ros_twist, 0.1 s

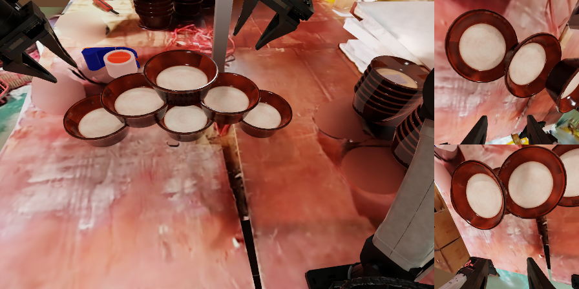R 355 -131 290, 16 39 -91, -24 -88 -42, 42. L 382 205 215, 14 -42 -90, 36 -82 44, 43. Camera -16 -14 465, 62 -13 -78, -13 -99 7

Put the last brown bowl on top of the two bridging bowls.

right_twist: {linear: {x: -0.003, y: -0.002, z: 0.007}, angular: {x: 0.01, y: -0.03, z: -0.02}}
right_gripper: {position: 0.043}
left_twist: {linear: {x: 0.000, y: 0.000, z: 0.000}, angular: {x: 0.00, y: 0.00, z: 0.00}}
left_gripper: {position: 0.043}
